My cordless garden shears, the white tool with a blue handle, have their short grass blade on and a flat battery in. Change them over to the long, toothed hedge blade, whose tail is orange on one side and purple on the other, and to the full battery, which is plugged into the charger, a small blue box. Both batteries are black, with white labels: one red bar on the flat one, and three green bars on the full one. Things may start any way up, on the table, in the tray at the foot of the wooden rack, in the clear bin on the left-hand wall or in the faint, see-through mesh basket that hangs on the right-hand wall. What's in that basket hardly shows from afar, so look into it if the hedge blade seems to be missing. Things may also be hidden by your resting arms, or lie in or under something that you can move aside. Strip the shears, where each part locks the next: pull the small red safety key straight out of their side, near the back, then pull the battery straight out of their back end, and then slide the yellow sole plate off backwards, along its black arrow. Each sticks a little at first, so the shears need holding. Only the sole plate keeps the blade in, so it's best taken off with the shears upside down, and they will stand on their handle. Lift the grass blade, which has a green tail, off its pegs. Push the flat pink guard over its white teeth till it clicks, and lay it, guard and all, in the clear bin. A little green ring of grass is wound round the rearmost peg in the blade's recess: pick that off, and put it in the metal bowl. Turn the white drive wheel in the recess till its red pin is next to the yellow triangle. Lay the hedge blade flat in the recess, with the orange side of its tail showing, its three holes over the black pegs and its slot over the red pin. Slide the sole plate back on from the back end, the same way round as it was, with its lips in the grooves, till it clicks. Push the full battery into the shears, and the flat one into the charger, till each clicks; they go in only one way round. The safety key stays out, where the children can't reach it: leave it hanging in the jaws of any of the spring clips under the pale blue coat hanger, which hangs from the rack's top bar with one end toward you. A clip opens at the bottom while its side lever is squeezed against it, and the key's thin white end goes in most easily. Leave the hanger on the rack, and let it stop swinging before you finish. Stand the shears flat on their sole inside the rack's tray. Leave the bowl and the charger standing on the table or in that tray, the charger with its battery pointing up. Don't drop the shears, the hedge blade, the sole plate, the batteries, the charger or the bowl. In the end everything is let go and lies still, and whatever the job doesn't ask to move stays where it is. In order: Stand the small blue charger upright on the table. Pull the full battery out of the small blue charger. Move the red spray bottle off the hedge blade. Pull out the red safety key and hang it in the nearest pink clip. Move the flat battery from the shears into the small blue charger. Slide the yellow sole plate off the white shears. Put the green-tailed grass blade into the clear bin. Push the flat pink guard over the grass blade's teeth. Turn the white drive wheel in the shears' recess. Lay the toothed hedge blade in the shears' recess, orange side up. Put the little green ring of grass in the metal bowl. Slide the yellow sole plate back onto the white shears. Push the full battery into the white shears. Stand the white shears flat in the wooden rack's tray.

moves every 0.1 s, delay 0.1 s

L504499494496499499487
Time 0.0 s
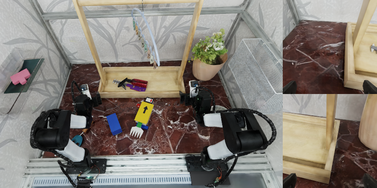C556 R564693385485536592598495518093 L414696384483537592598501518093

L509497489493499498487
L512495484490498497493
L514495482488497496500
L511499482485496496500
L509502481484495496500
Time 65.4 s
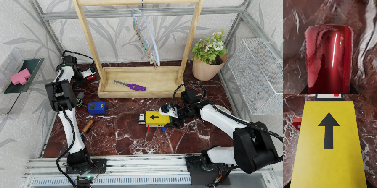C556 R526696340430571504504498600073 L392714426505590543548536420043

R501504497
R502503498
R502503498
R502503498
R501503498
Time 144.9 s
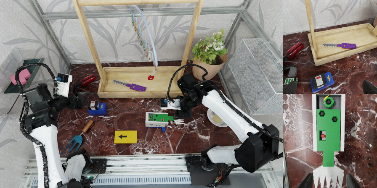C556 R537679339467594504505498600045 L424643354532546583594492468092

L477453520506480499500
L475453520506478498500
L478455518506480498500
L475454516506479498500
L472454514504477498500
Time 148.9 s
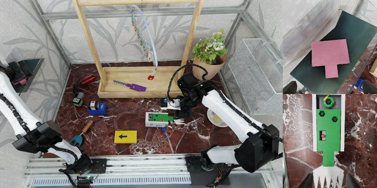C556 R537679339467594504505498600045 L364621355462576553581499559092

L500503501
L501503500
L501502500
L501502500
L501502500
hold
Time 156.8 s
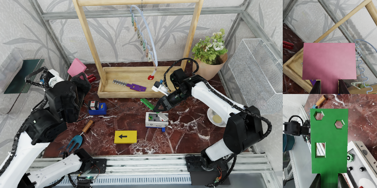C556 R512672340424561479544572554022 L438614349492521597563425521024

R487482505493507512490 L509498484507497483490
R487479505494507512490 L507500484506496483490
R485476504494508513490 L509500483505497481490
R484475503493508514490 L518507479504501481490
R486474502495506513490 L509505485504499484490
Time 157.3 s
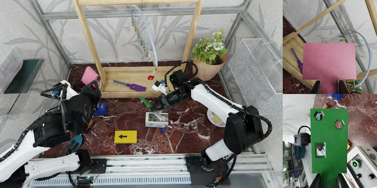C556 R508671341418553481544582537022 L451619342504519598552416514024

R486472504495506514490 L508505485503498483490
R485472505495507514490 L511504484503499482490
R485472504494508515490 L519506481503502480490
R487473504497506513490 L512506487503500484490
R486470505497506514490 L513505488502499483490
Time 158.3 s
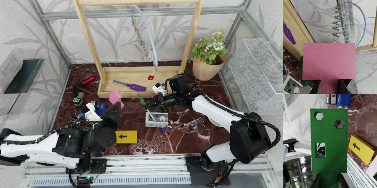C556 R500668342407536489535593503022 L473634327528516595530405508024

R486467506498508515490 L525504483502503479490
R488468506500506513490 L519501487501502481490
R492469508504505511490 L518498489500501481490
R496471509507503509490 L518495489500502481490
R498475507509502507490 L520497486501503481490
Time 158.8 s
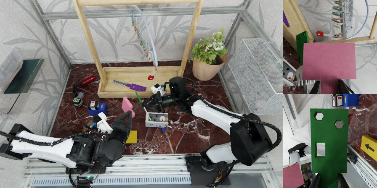C556 R497665342404527493527596490022 L484641321537511592517402505024

R499478505509501506490 L522500485501504482490
R499479504509501505490 L523498485500504481490
R499481504509501505490 L523496485499504480490
R499486503507501504490 L524495485499505479490
R499492503505500502490 L524496484499505480490
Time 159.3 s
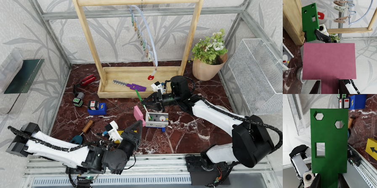C556 R496661343403523495523597494022 L495648314546505588504400503024

R499497502 L525496484499506480490
L524495484499507479490
L523494486498507479490
L519492487498507480490
L516488489498506482490
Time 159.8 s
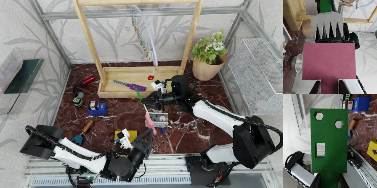C556 R496659343402522496522598497022 L506655308553498585491400503024

L507487498499505485490
L500487506499503488490
L496487510499502491490
R500503500 L496489511500501493490
R500503500 L496488510499501493490
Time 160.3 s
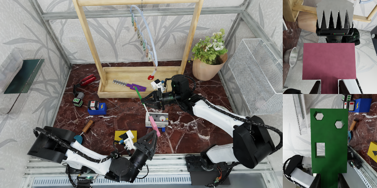C556 R496658344402521496522598498022 L509656307557494582483402504024

R500502500 L496488510499501493490
L496488510499501493490
L496489509499501494490
L497490506499501494490
L497489503499501494490
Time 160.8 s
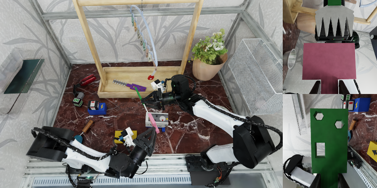C556 R496659343403522496522598498022 L508656311556493582481402504024

L498489502499501495490
L497489502499501495490
L497489502499501495490
L497489502499500495490
L498491502500500496490
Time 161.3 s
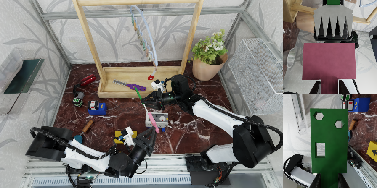C556 R496659344403522496522597497022 L508655311557492582480402505024

L499494501
L499496501
L500497500
L500498500
L500498500
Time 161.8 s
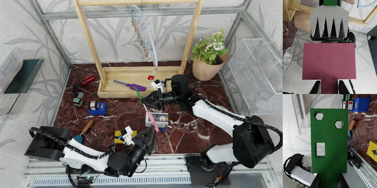C556 R496659344403522496522597497022 L508654311557491582477403506024

hold
hold
hold
L498502501501501502490
L496503502502502503490
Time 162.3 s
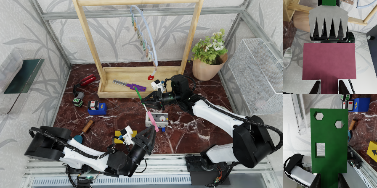C556 R496659344403522496522597497022 L508653311557491582477403505024

L494505502502503504490
L497506501502502504490
L500506499501502504490
L502506499501501503490
L501506499501501503490
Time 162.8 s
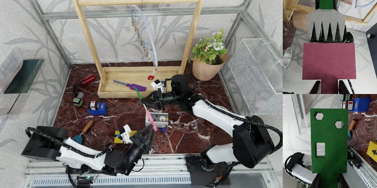C556 R496659344403522496522597497022 L506653312559490580477403504024

L501505499
L500505500
L501504500
L500504500
L501503500
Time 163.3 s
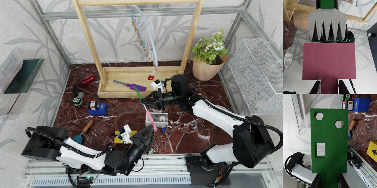C556 R496659344403522496522597497022 L506654312559490580479402504024

L501503500
L501502500
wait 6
L499501502
L498502505
L496502508
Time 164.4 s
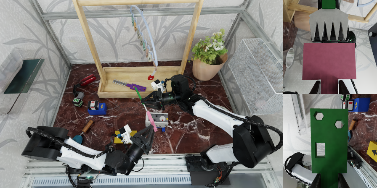C556 R496659344403522496522597497022 L506654312559491580480402503024

L496501509
L495499513
L492498518
R500499497 L489499523
R499500492500497501490 L488500527
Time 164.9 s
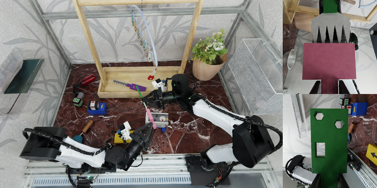C556 R497659346403523500523597496022 L505656316562491578482402503024

R497500488499495501490 L489500523498497498490
R496501484499493501490 L488500524498495498490
R495501479498490502490 L487501525498494498490
R495501477498489502490 L486501525498494499490
R494501474498488502490 L486501524498493499490
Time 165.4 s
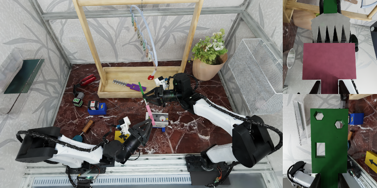C556 R498659351403524508523597496022 L505656320566490574481402503024

R493501471498486502490 L486501523498491499490
R492501469498486502490 L486501522497490498490
R492501468497485502490 L486501520497490498490
R492501467497484502490 L487500517497490499490
R492501466497484502490 L489500513497490499490
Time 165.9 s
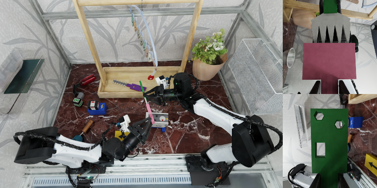C556 R498659353403524511523597496022 L504656321568490573482402503024

R492501466497484502490 L490500511497490499490
R492501466497484502490 L491500508497490499490
R492501467497484502490 L491499507497490499490
R493501468498485502490 L491499508497490499490
R493500470498486502490 L491499511498490499490
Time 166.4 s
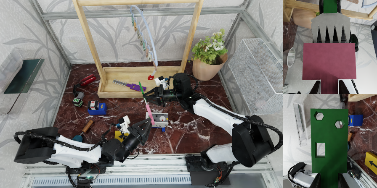C556 R498659351403524509524597496022 L504656320567490573481402503024

R494500472498486502490 L492499512498491499490
R494499472498486502490 L492499512498491499490
R494499472498486502490 L492499512498491499490
R494499472498487502490 L492499512498491499490
R494499472498487502490 L492499512498491499490
R494499472498487502490 L492499512498491499490
R494499472498486502490 L492499512498491499490
R494499472498486502490 L492499512498491499490
R494499472498487503490 L492499512498491499490
R494499472498487503490 L491499512498491499490
R494499472498487502490 L491499512498491499490
R494499472498487502490 L494498506498491499490
R494499472498486502490 L496498499498491499490
R495499473498487503490 L498497494498491499490
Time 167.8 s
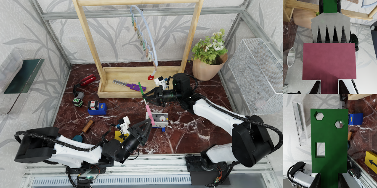C556 R497660350403524507524597495022 L504656319567490574481402504024

R496498477499489503490 L500496491498492499490
R498498483499492502490 L501495492498492499490
R499497488500494502490 L501495493498493499490
R500497494500497501490 L501495494498494499490
R501498498 L500496498499495499490
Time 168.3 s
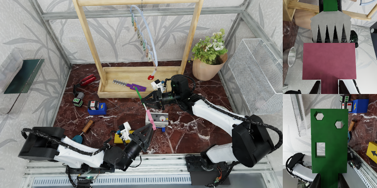C556 R496659344403522496522597496022 L505656314563491577481402503024

R502499502 L500496498499496498490
R502500504 L500496497499496498490
R502500504501503500490 L501494495498497498490
R502501506501504499490 L501493494498497497490
R502501508501504499490 L501493495498497497490
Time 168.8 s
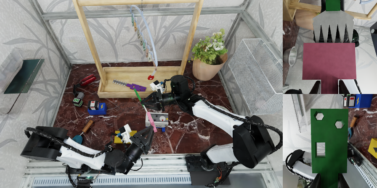C556 R496659342403521492521598497022 L506656312562491578482402503024

R502502510500504499490 L500494497499497498490
R502502510500504499490 L499494498499497498490
R501502509500504499490 L499494499499497497490
R501502508500504499490 L499493499499498497490
R500502507500503499490 L499492499498498496490
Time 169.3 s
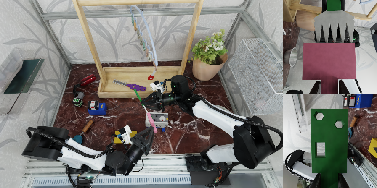C556 R496659342403521493521598497022 L506657311561492579483401503024

R500501506 L499491499498499496490
R500501505 L499491499499499496490
R500501504 L499494500499499497490
R500500503 L499495500
R500500502 L499496500
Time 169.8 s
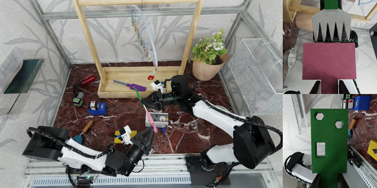C556 R496659343403522495522597497022 L506655311560491580482402503024

L500497500
hold
hold
hold
hold
hold
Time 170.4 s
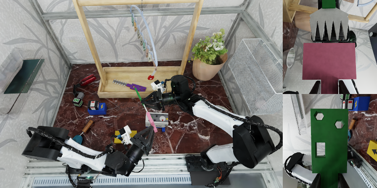C556 R496659343403522495522597497022 L506655311559491580481402503024

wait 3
L499500502
L498499504
L498499504499501500490
L499501504
L500505504
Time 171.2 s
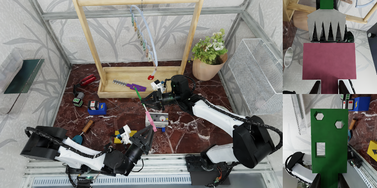C556 R496659343403522495522597497022 L505653312559490580478403504024

L501507504500502503490
L501508504500502503490
L501507504500501503490
L500508504501501503490
L500509504501501504490
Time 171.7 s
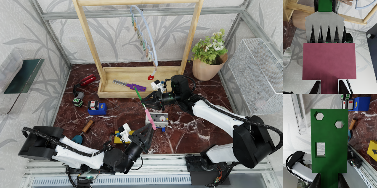C556 R496659343403522495522597497022 L505652313559490580477403505024

L500509505501501504490
L499509506501501504490
L498509507501501504490
L496510508501500504490
R499502498 L496510507500500504490
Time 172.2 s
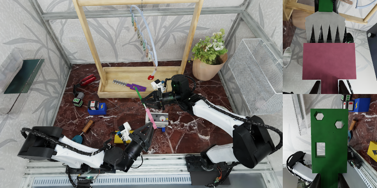C556 R496659344402522496522598497022 L506652314561490579477403505024

R499502498 L496510506500499504490
R499502498 L496510505500499504490
R499502498 L496510505501498504490
R499502498 L497510505501498504490
R499502498 L497510505501498504490
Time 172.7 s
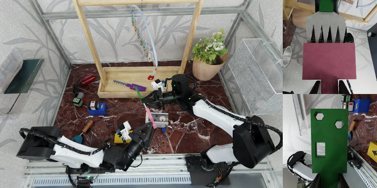C556 R496659344402522496522598497022 L505652315561490578477403506024

R499502498 L497508503501499503490
R500502499 L499506501
L499505500
R501501501 L500503500
R501501501 L500503500
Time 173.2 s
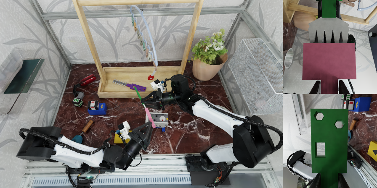C556 R496659343403522495522598497022 L505654316561491579479402505024

R501501501 L500503500
R501501501 L500502500
hold
hold
L497502508
L495503515500499501490
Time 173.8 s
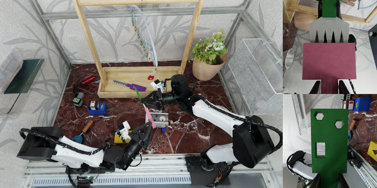C556 R496659343403522495522598497022 L505654316561491579479402505024

L492503521
R500500497 L491502523500498501490
R499500494 L489502524500497501490
R499500493 L490503522
R499500494 L490502519
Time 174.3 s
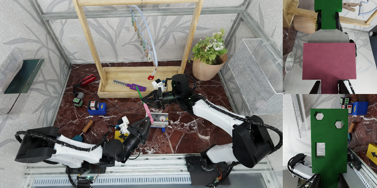C556 R496659345403522499522597497022 L503655322562490578480402504024

R499500493 L490501519
R499500494 L493500513
R500500495 L495500508
R499500493 L495500507
R499500493 L495500507499497501490
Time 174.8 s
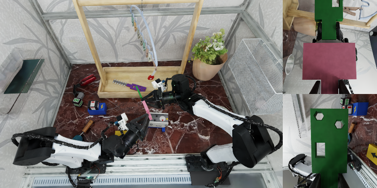C556 R496659346403522499522597497022 L502656326562490578480402504024

R499500494 L496500503499497501490
R499500494 L497499500
R499500494 L499499498
R500500494 L500499495
R500500496 L501499494
L502498494
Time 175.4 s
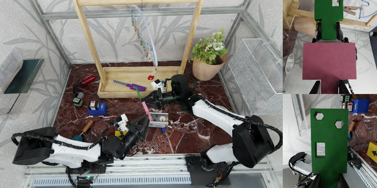C556 R496659344403522496522597496022 L502656324562491578480402505024

R501499501 L502498496
R502499503 L502498498
R501499505 L501498499
R501499505502503500490 L501498499
R501499505502502500490 L501498499
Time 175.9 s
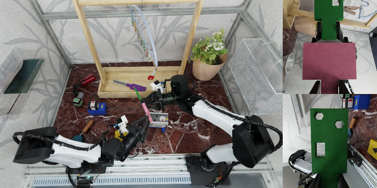C556 R496659343403522494522597496022 L502656323561491579480402505024

R501499505502502500490 L501498499
R501499505502503500490 L501498500
R501499505502503500490 L501498500
R501499505501503500490 L501498500
R501499505
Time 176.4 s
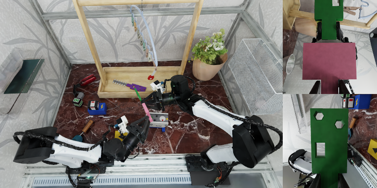C556 R496659342403522494522598496022 L502656323560492579481402505024

R501500505
R501500505
R501501504
R500501504
R500500503
R500500503
R500500503
R500500503
R500500503
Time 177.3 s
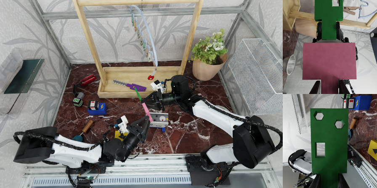C556 R496659343402521494522598497022 L502656323560492580482402504024

R500500502
R499500502
hold
hold
hold
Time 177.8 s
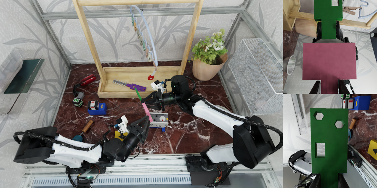C556 R496659343403522495522597496022 L502656323560492580482402504024

R500500501501500500523
R500499501501500500523
R500499501501500500520
R500499499 L501498499
L501498499
L501498499
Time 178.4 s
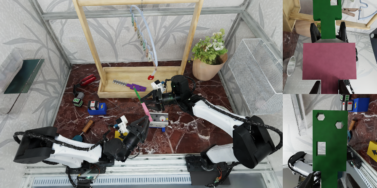C556 R496659344403522496522597496043 L502656324559492580482402504024

L501498499
L501498499
R514497500 L501498499
R529494500499500498500 L501499499
R539494500498500497500 L501499499
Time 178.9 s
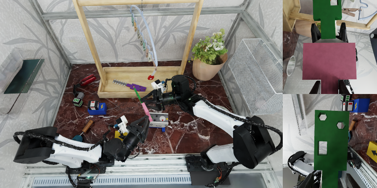C556 R498659344402522497522598498043 L502656324559492580482402504024

R531499495497498493500
R519505490497497490500
R513512487495497487500 L491496503499499502490
R512515487495498485500 L483492507499496506490
R512519488495499480500 L476490510498494509490
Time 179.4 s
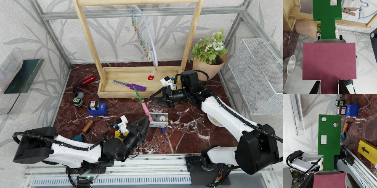C556 R508657345405530499530595500043 L501655324559493580482402504024

R511523488496500475500 L475493511498493512490
R511528488496501471500 L475501511497492517490
R511534488494501468500 L475508511497491520490
R514537488493502467500 L474508511497491520490
R516537490494503466500 L473508511497491520490
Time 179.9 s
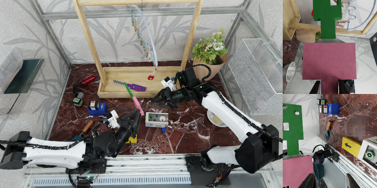C556 R511660343416554501554584502043 L492647327554498584488401505024

R517535490494503467500 L467504513497489522490
R517532490495503468500 L461501515497488524490
R516527492495503474500 L463502513497489522490
R516525492495503474500 L460503513497488523490
R516525493496504474500 L459505513496488526490
